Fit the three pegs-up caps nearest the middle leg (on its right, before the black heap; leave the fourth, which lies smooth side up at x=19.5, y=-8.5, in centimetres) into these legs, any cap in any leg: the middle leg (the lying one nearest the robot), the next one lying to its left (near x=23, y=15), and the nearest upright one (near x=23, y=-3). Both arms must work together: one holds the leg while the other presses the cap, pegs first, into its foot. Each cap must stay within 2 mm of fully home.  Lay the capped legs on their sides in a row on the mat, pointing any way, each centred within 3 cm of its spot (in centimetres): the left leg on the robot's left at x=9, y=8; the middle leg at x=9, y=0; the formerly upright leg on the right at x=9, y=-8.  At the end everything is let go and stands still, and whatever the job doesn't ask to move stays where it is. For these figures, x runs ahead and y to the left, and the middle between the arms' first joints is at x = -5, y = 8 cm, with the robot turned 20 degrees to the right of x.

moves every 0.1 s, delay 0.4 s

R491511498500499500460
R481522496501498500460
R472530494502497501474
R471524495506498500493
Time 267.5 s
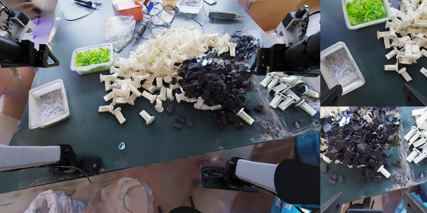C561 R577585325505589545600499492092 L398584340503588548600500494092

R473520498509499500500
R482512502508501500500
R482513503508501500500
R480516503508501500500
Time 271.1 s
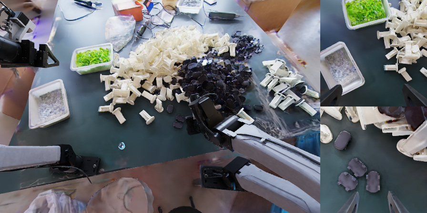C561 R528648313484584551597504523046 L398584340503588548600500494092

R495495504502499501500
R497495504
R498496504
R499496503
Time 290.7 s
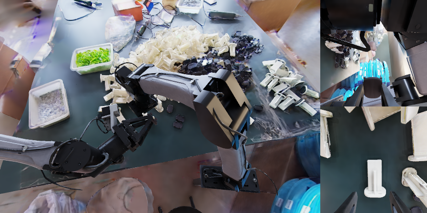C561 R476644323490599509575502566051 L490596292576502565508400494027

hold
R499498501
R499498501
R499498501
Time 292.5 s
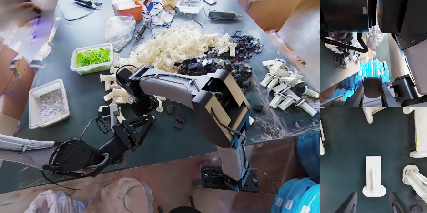C561 R477647321493600507575501566051 L490596292576502565508400494027

R494508506
R495509505
R495509504499498499500
R494508505
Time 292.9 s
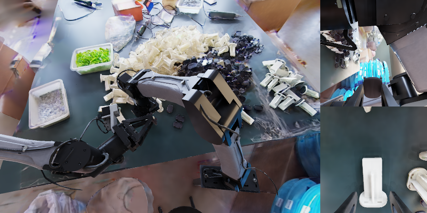C561 R478652321497600503575500566051 L490596292576502565508400494027

R494510505
R495511504499499499500
R494508505
R494506505
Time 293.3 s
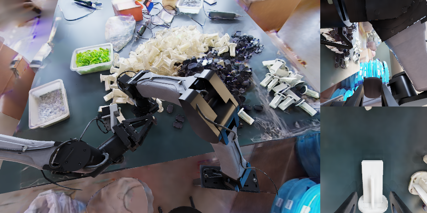C561 R478654321498600502574499567051 L490596292576502565508400494027

R494503505
R494501505
R494501505
R494501505
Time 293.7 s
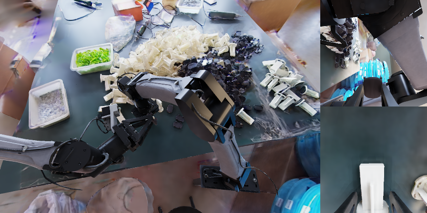C561 R478657320501600501574499567051 L490596292576502565508400494027

R495501504
R497502503
R498502501
R499501501
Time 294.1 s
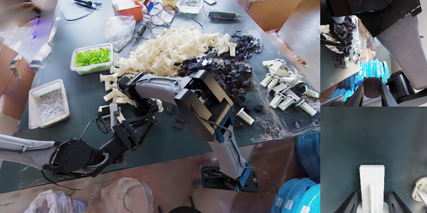C561 R478657321500600501574499567051 L490596292576502565508400494027

hold
hold
hold
hold
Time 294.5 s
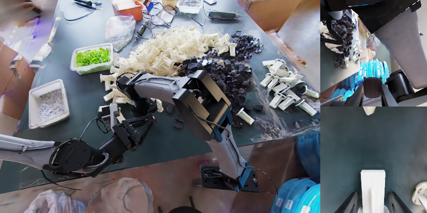C561 R477658322500600501573499568051 L490596292576502565508400494027

hold
R500500500500500500468
R500500500500500500468
R500500500500500500485
R500500500500500500491
R500500500500500500491
R500500500500500500491
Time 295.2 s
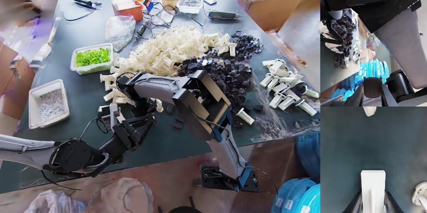C561 R477658322500600501573499568033 L490596292576502565508400494027

R500492500 L501504502
R500483500 L502507504
R501476499500505500490 L502511506
R505471496499510499490 L501512506
R510469494498517499490 L500513508
R511465493499524500490 L499516508
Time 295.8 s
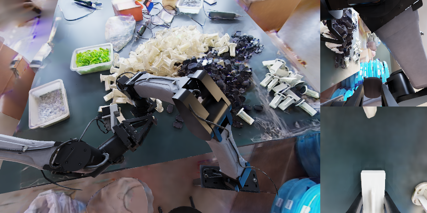C561 R477657322500600501573499568029 L490596292576502565508400494027

R513461493499528501490 L499517507
R514455494500531502490 L498516507499500498500
R515451495502532503490 L498515507
R518452495502532503490 L498515507
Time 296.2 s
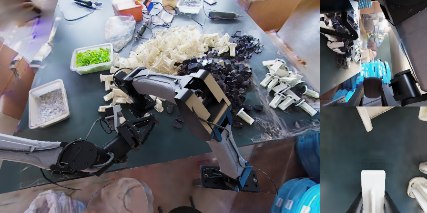C561 R475653323499600502578500563029 L492599293575503566509401494027

R523456495501533502490 L498515507
R526460495501533502490 L497515507
R530464495501533501490 L497515507
R533468493501533501490 L497514508499501497500
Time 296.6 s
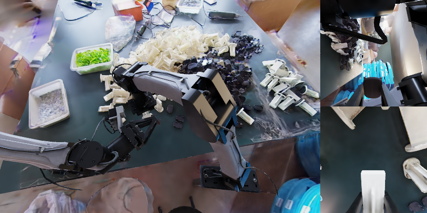C561 R476645322498600503591501542029 L492604295575504566510401494027

R537474491500533500490 L498514508
R540479490499533500490 L498513508499500497500
R540482490500533500490 L498513507499501497500
R539483490500533500490 L498513507499501497500
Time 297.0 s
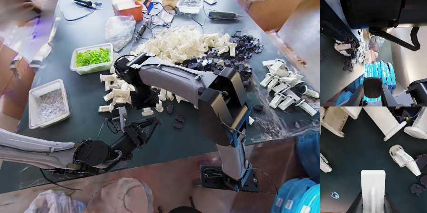C561 R480636323495600506599504514029 L493608296574504567511401494027

R537483490501532500490 L497512508499501496500
R535484491501532500490 L498511508499502496500
R534487491501532500490 L499510509499502496500
R532488491501533501490 L500509509499503496500
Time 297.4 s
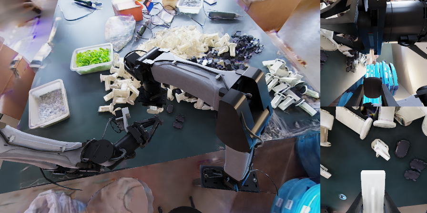C561 R489632322495600507599506486029 L494613298574505567511401495027

R530489491501530501490 L501508509499502496500
R527489491502527501490 L501506509499502497500
R521490493502520500490 L500502506499502496500
R519490493502516500490 L501499506499501496500
